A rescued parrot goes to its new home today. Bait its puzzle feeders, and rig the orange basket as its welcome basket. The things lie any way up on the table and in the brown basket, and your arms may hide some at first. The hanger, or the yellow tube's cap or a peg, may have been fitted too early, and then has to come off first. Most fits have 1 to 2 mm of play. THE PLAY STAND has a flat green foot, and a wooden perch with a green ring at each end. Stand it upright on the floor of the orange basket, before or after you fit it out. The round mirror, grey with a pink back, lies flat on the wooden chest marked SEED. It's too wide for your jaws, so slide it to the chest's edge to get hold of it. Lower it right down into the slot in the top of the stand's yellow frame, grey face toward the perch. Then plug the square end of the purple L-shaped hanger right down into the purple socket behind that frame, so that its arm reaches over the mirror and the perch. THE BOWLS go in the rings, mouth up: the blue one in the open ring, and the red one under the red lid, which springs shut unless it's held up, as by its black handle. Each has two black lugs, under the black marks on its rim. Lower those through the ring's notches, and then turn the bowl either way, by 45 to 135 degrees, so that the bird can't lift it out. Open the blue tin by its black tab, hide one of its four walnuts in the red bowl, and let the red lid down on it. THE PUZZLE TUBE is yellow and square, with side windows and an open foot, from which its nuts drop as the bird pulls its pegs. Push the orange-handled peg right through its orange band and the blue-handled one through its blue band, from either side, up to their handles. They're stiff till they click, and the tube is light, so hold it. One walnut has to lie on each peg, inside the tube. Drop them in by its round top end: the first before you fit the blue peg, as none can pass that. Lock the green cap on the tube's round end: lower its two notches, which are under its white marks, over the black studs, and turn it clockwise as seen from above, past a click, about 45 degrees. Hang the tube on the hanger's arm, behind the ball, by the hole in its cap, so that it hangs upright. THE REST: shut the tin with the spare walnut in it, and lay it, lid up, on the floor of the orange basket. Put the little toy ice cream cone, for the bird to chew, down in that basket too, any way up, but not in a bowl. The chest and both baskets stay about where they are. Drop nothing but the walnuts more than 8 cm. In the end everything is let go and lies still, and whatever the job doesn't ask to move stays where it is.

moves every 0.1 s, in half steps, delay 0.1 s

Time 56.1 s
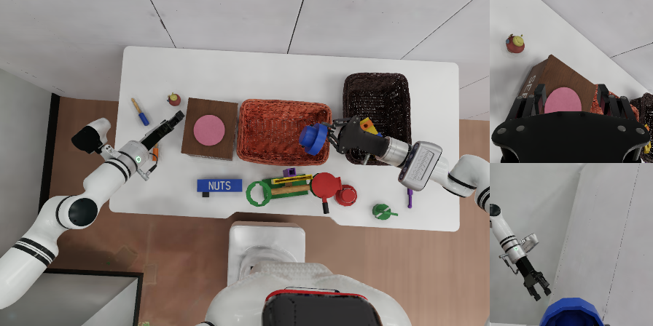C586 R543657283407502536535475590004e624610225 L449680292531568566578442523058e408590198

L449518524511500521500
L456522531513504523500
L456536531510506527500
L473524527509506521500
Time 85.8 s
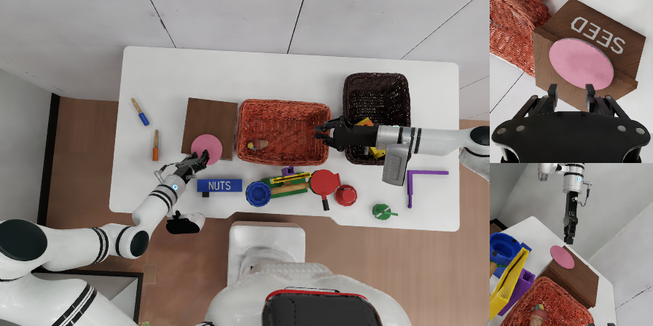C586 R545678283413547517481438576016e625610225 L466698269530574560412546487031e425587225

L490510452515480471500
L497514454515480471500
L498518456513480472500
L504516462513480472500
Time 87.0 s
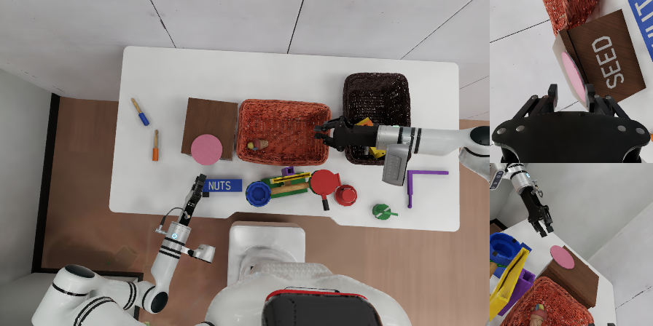C586 R545678283413547517481438576016e625610225 L466704253530530590459590484031e415637197

L510516489516478473500
L509516492516478473500
L507516493515480476500
L508516495515480476500
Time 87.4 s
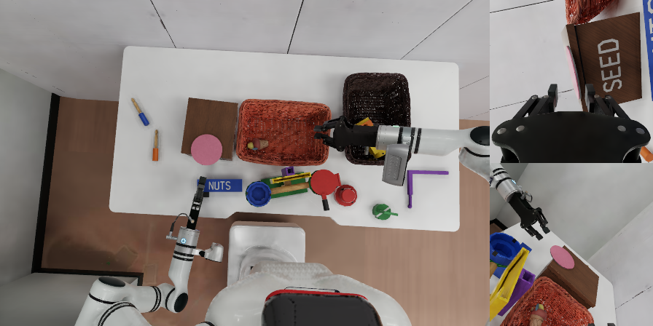C586 R545678283413547517481438576016e625610225 L467707252519513597481598491031e427652186

L506516498515480476500
L508510497509488485500
L507506503503492493500
L500502512504494495500
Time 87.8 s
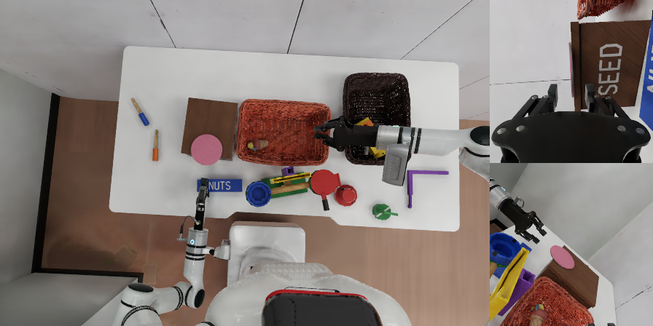C586 R545678283413547517481438576016e625610225 L468710252509503600495600497031e438661180

L502504513505494492500
L503504515503494493500
L504502509502496496500
L503500505
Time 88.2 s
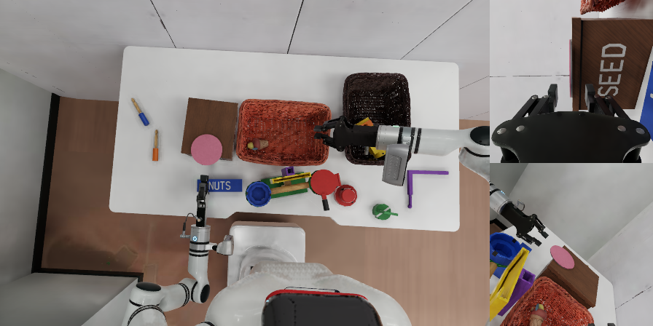C586 R545678283413547517481438576016e625610225 L468711254505501600499600499031e442663180

hold
hold
hold
L501500521502500499487
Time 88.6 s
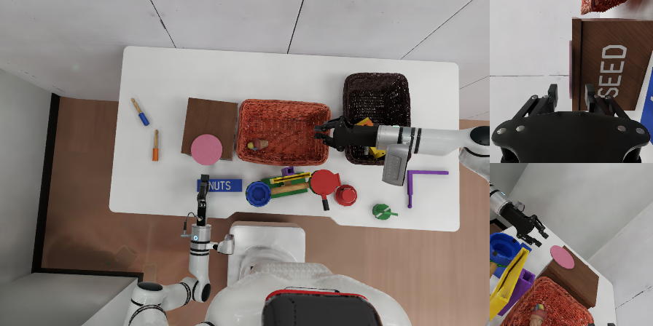C586 R545678283413547517481438576016e625610225 L468711255505500600499600500031e443663180

L502500537502500499487
L504498538500500500491
L504498531
L502500525
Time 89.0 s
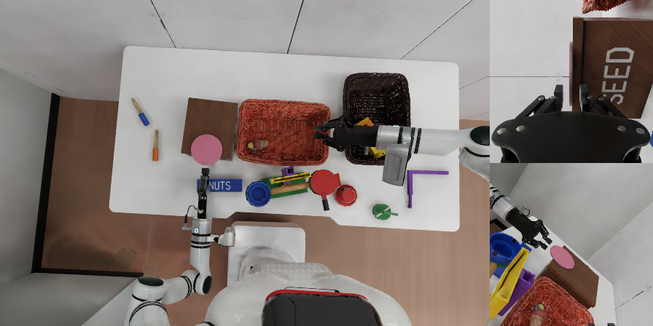C586 R545678283413547517481438576016e625610225 L469711261505500600500600500019e443663183

L500500522
L500500514
L500500512
L500500512
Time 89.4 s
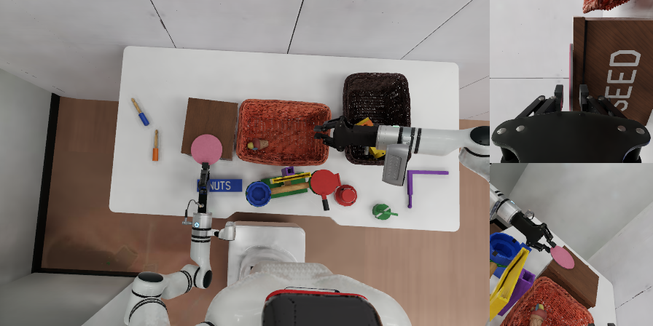C586 R545678283413547517481438576016e625610225 L469711264505500600500600500018e443663186

L500500514
L501500516
L500500512
L499498506
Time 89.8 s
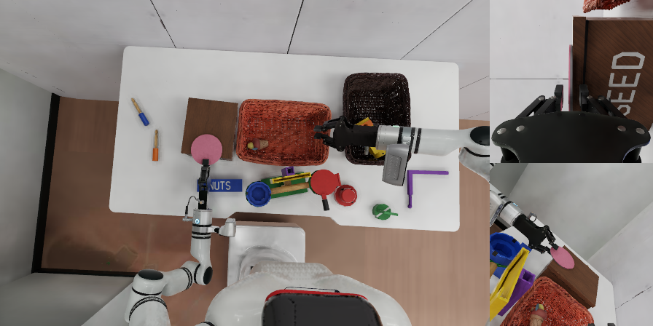C586 R545678283413547517481438576016e625610225 L469711267505500600500600500018e443663187

hold
hold
hold
hold
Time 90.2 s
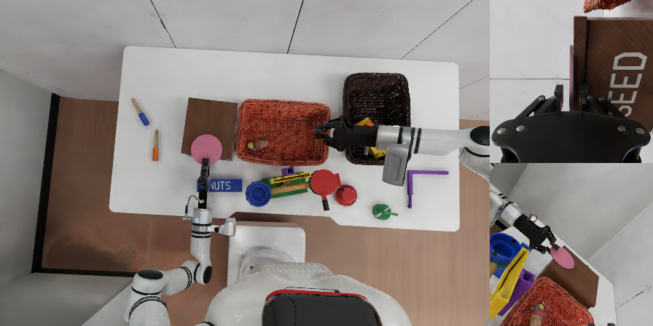C586 R545678283413547517481438576016e625610225 L469711267505500600500600500018e443663187

L500500500500500500482
L500500500500500500482
L500500500500500500492
hold
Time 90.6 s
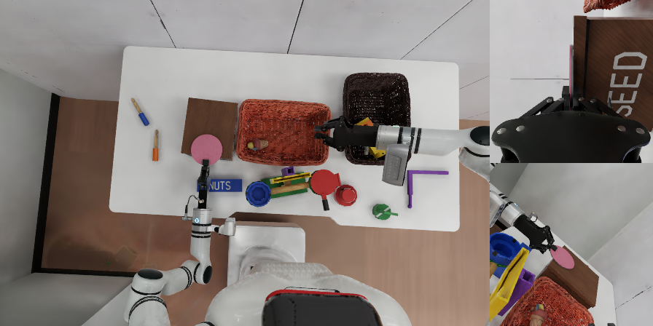C586 R545678283413547517481438576016e625610224 L469711267505500600500600500003e443663187

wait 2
R504504495497504502500 L505492504
R507506488492510503500 L507484507
R512512482486518504500 L512464518
R517514479483524504500 L516450528497500499497
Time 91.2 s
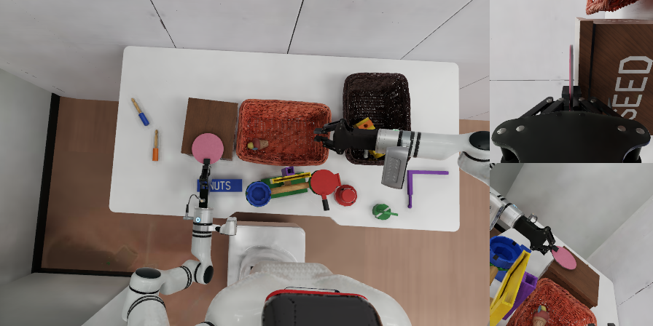C586 R545679281413546519486440579016e627609223 L470708268505500600500600500003e441661189

R521518477481526503500 L510448544488500496497
R521516477482524505500 L498452556482502495497
R515512486488516503500 L494466542486502497497
R516514485488518503500 L495470544481502496497
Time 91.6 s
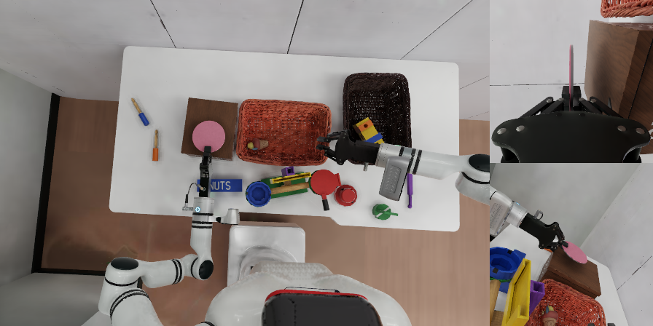C586 R547682276415546526499449586016e633608217 L472700276505508600501600492003e432655196

R516514480483522504500 L496472553471500493497
R515514483487516502500 L495470544481500493497
R516512485488518503500 L505478533478502493497
R517516479484524505500 L511480536468502492497
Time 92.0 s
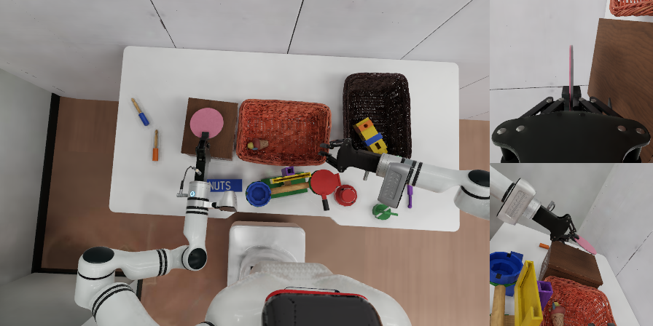C586 R550685272418547532512459590016e637608211 L471694285505524597505597475003e423643205

R522524469479526504500 L522466538466502489497
R525524472481526503500 L530470528466502489497
R525522472482526505500 L540472514466504489497
R525524469479526504500 L545472507468504487497
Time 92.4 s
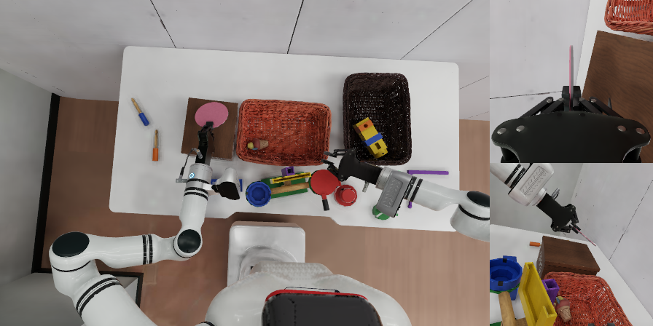C586 R553688267423549540529471591016e641609204 L475690291509547588512587452003e420629215

R516516480487516502500 L553474497467502486497
R508506495496506501500 L556474490467502486497
L563472483467504486497
L561472477468504487497
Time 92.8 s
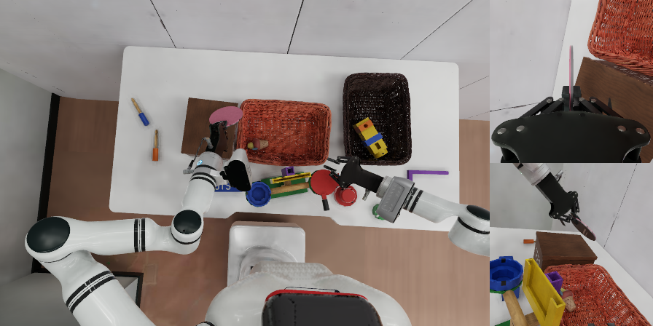C586 R556691264426551543537478590016e643610200 L486686289515566574520571432003e423614225

L562472471470504486497
L560474468470504486497
L541482478480502491497
L540480477483502492497
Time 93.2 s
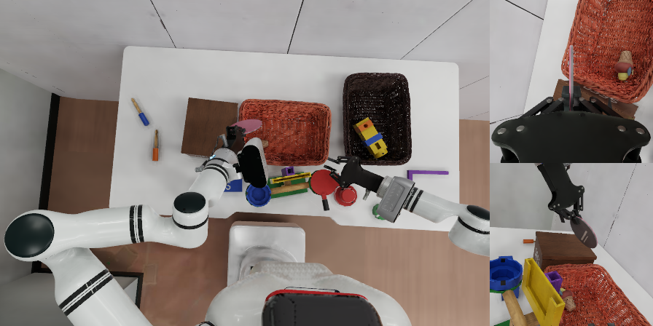C586 R556691264426551543537478590016e643610200 L498681283524578557523553418003e427601230

L548480464476504489497
L547478469481504489497
L541478468482502490497
L545478459477502491497
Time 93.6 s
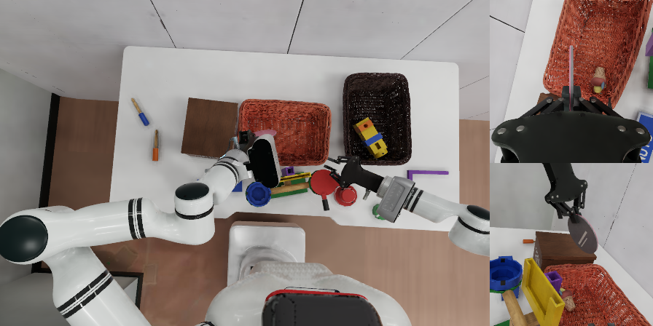C586 R556691264426551543537478590016e643610200 L507678276531584545524539411003e430595231

L546476460479504490497
L545476459481504489497
L543476453478504488497
L543476453479504490497
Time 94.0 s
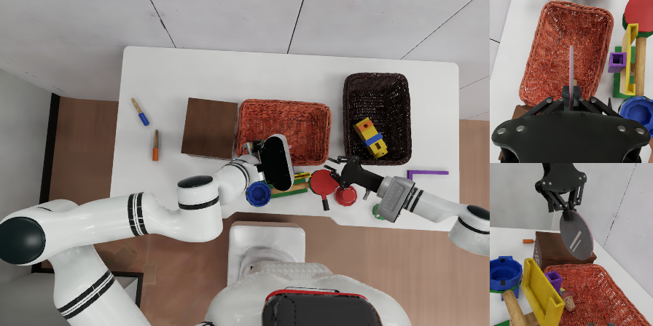C586 R556691264426551543537478590016e643610200 L515674268537587532523525406003e432592232

L535480458480502491497
L531484463483504492497
L524488470487504494497
L520492475490502495497
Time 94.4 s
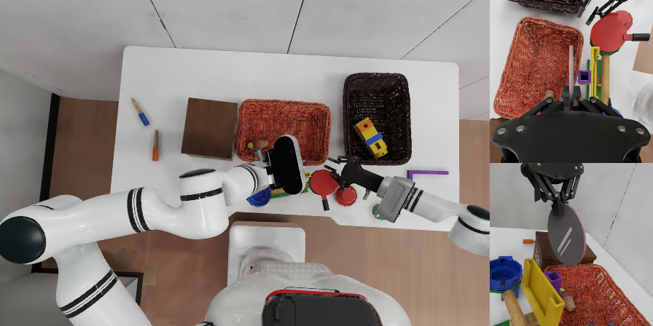C586 R556691264426551543537478590016e643610200 L522669260544588519521511403003e434592233

L516492480492502495497
L510496486
L508502490496500498497
L507508488494502499497
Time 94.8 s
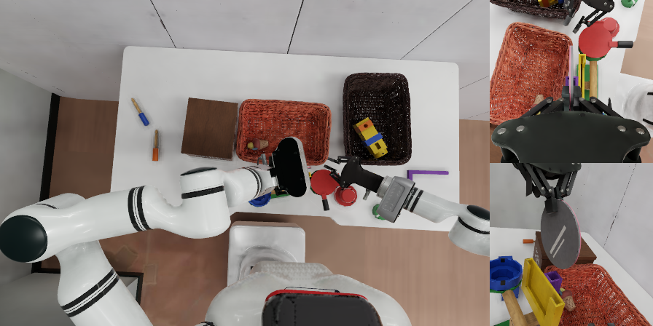C586 R556691264426551543537478590016e643610199 L526668255547587514520505402003e434592234

L508510487494502499497
L507512488494500499497
L507512488496500498497
L505508492
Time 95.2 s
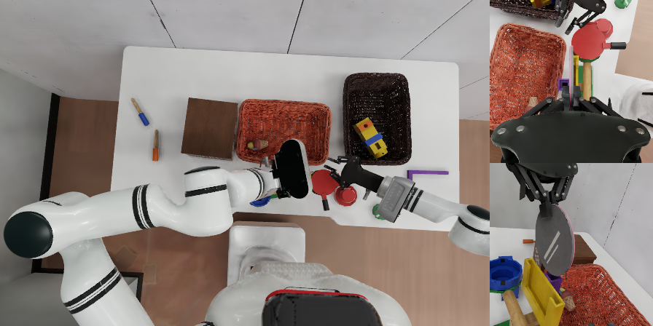C586 R556691264426551543537478590016e643610199 L527669253548587511519502402003e435593235

L501506494
L501504497
hold
hold
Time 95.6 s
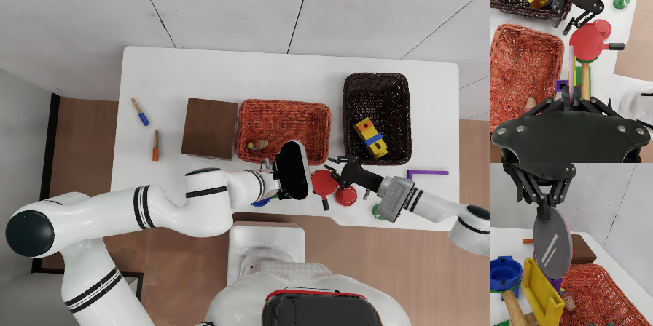C586 R556691264426551543537478590016e643610199 L528670253548587510519501402003e435594235

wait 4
L500504500497500499497
L500508500
L498512501
L498514501
L500516500
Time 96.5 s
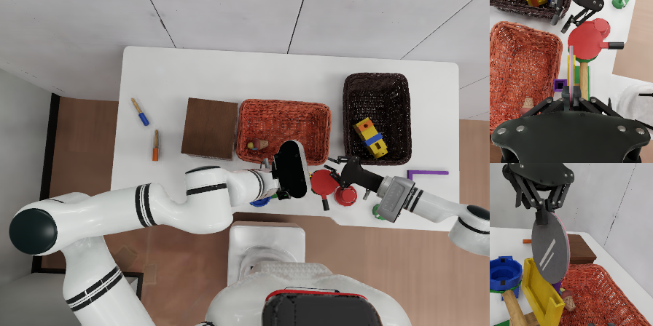C586 R556691264426551543537478590016e643610199 L527672252548587509519500402003e435595235

L500514500
L500514500
L500514500
L500520500
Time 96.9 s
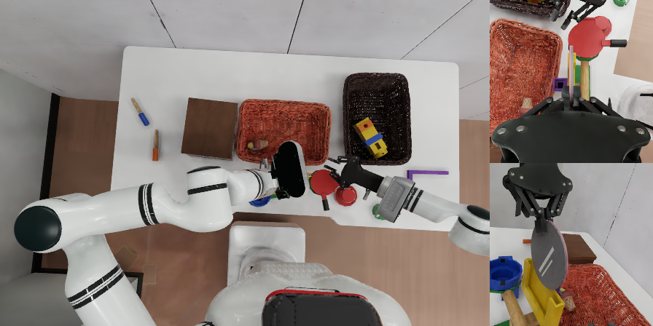C586 R556691264426551543537478590016e643610199 L527675252548587509519500402003e435597235

L500524500
L500530500
L500532500
L500532500
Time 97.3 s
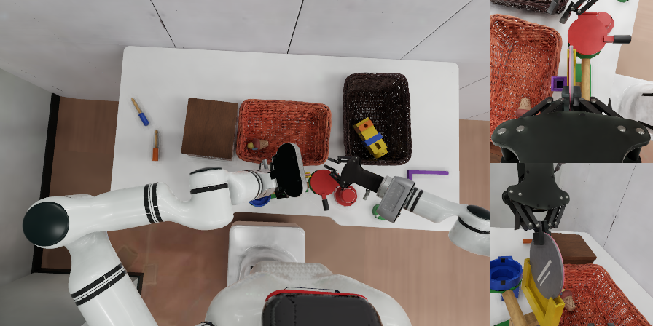C586 R556691264426551543537478590016e643610199 L527680252548587509519500402003e435600235

L500528500
L501518502
L501514502
L501516502
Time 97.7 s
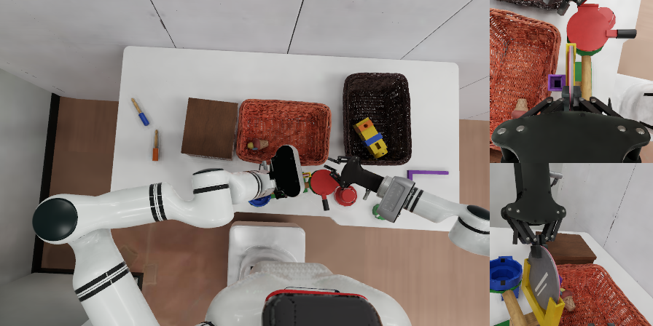C586 R556691264426551543537478590016e643610199 L527685252548587509519500402003e435603236

L500516500
L498512501
L498510501
L498514501
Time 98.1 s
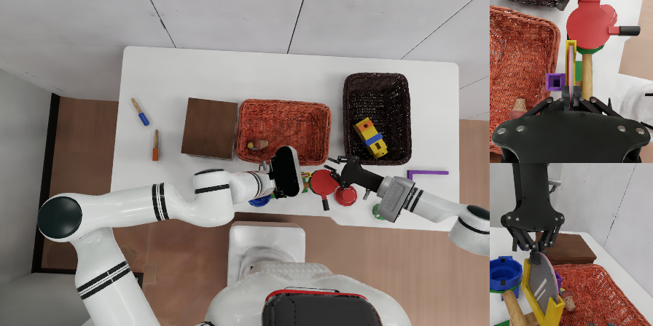C586 R556691264426551543537478590016e643610199 L527687252548587509519500402003e435605236

L498510501
L501506502
L499502503
L498502501
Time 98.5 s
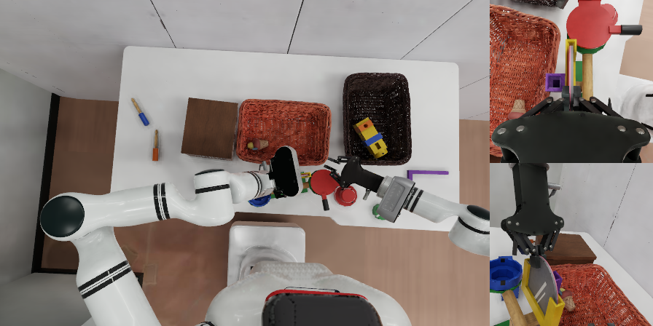C586 R556691264426551543537478590016e643610199 L528688252549587509519500402003e435606236

hold
L497502499
hold
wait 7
R500500500500500500540 L498502501498500501535
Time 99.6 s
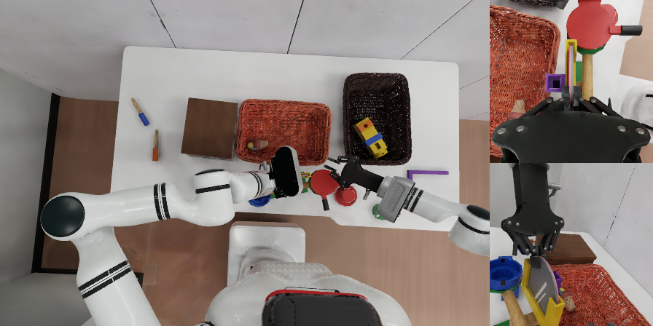C586 R556691264426551543537478590016e643610199 L528688252549587509519500402003e436606236

R500500500500500500540 L498502501498500501535
R500500500500500500532 L506496501499500498527
R500500500500500500512 L508492502499500496507
L506494501
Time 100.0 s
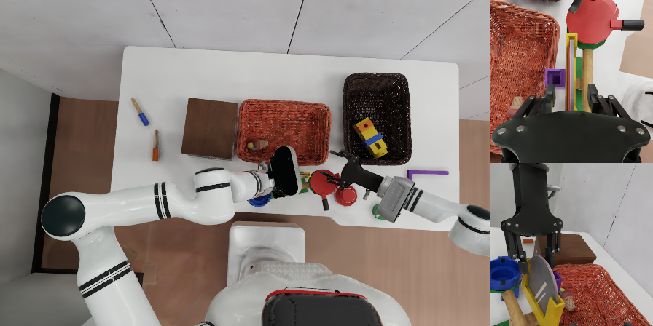C586 R556691264426551543537478590057e643610199 L527689252548588508519499402037e436606236

hold
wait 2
R509498499495506496500 L496490501
R518498498493510493500 L489480498
R531496496486516485500 L473466496501502502500
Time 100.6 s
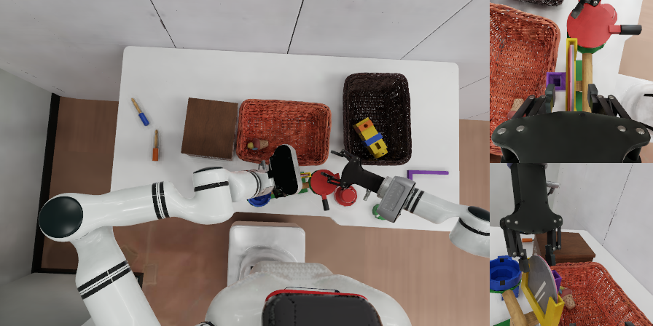C586 R557691263427553544539480590058e643608199 L527687252549587508519499402037e435605235

R543498493481522482500 L462456496
R547496491481524479500 L442480502505506511500
R548500490480524477500 L428510504506510517500
R528498496488514486500 L452514500503508512500
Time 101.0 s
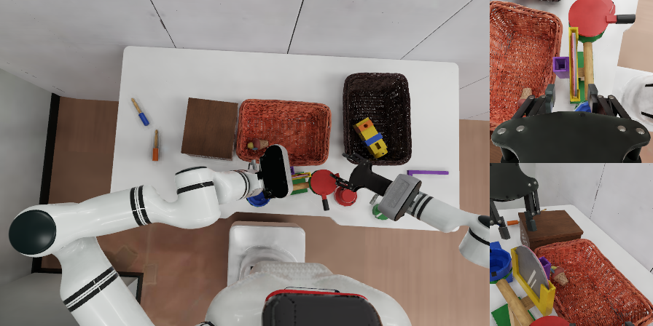C586 R563691262439565546550486586058e644600198 L520682252547588509516501401037e430600232

R523498499492510488500 L458522501505508511500
R525502491490512488500 L447534503508512516500
R528502489488514486500 L436544504509514518500
R528504489486514485500 L437542503509514518500
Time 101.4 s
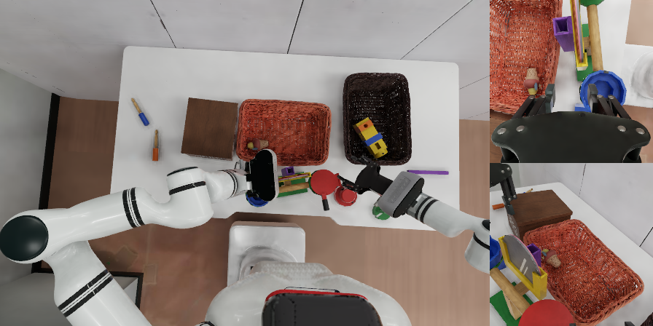C586 R570691260452576545558489581058e641591200 L508688253537592510507508401037e428599230

R527506487485514484500 L436544501509514518500
R523502492487512484500 L439542502509514518500
R522506486486512485500 L439540502509514518500
R523510485486514485500 L439540502511516517500
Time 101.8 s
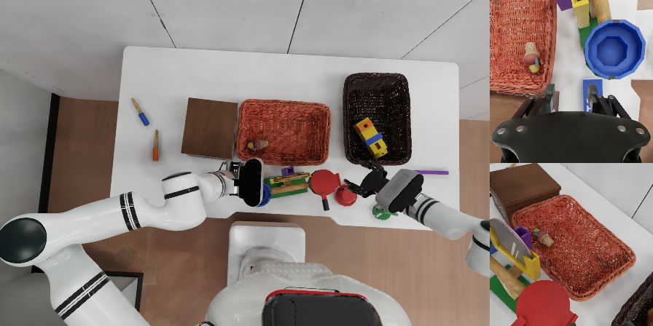C586 R576693256465585540565492575058e637584205 L496696254526596513495515401037e425600228

R519510485486512485500 L441538501511514517500
R517518479483510485500 L440538499511516517500
R514522477481510486500 L438538497512518518500
R512522478484508487500 L445534496511514517500
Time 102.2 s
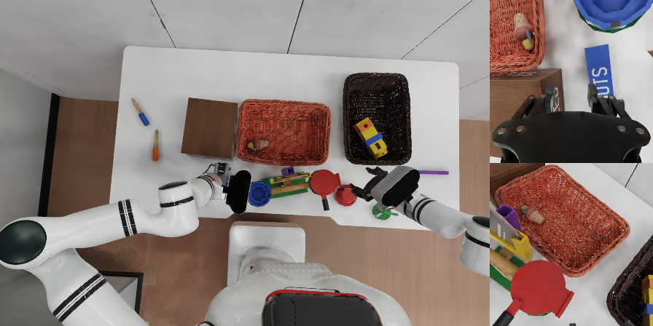C586 R580695253476591533571493570058e632580209 L485703255517597518483521404037e423601227

R510530475481506486500 L446534494513516516500
R511538469477508484500 L443538494513518516500
R507532474482506488500 L451532491509514513500
R502544470480504487500 L453530490512516514500
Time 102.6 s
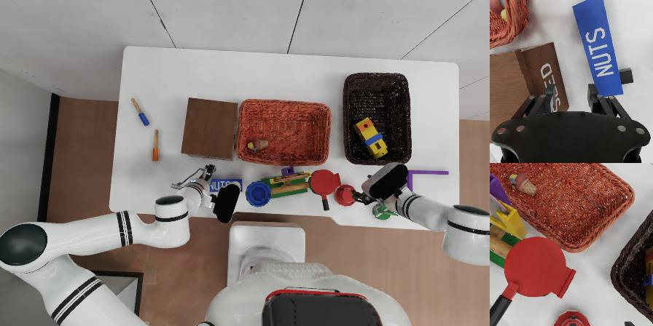C586 R584701248488597522576495565058e626581217 L473710255508596526469527409037e420604224

R505560463475504483500 L445534488514520517500
R499546469481500489500 L457528485509514513500
R495548474484498494500 L464524485510516512500
R499562477485500491500 L460528486515520516500
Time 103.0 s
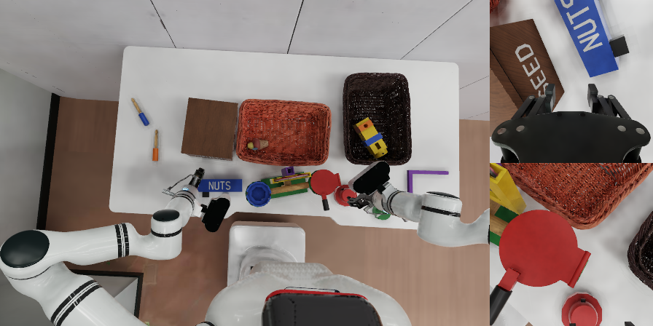C586 R584711242497600508577497564058e618587226 L462716254501594535455532417037e417610218

R499552477486500493500 L464526481510514512500
R496524483493498497500 L471522481512516511500
R500506493 L464524478515522516500
R501502494 L462528467516524518500
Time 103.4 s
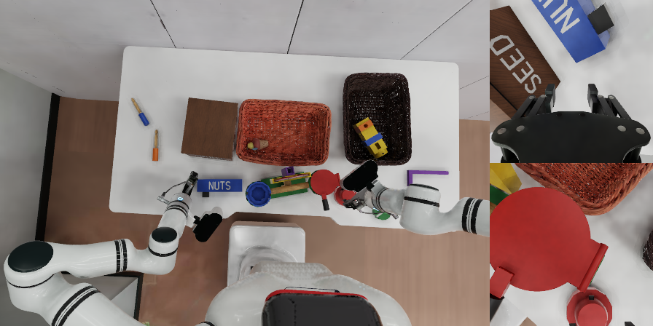C586 R584719240501600502577498564058e615593230 L454720252496589545441534427037e413616211

R501502497 L469526468518524517500
L477522465519524518500
R501502497 L483520463518524520500
L495516463518524520500
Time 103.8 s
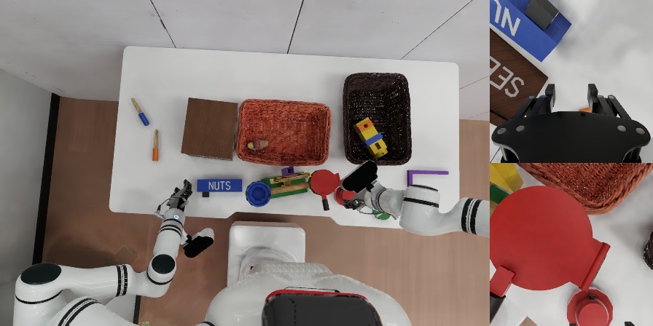C586 R584719240501600502577498564058e615593230 L448724247494582557426534442037e410624201

L499512462519524518500
L513508461519524518500
L517506460518524520500
L530502461518524520500
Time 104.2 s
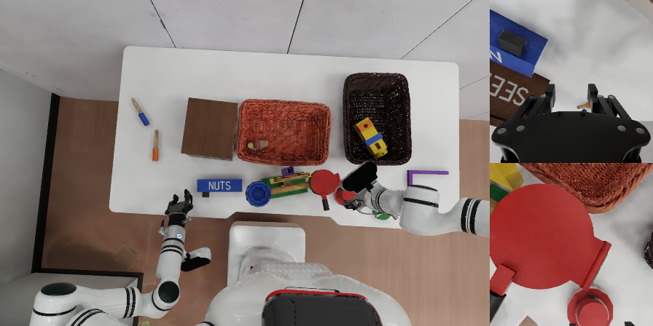C586 R584719240501600502577498564058e615593231 L447726240493573568412529461037e411633189

L533500462519524521500
L544498464518522520500
L546498465516520521500
L533498478509512511500
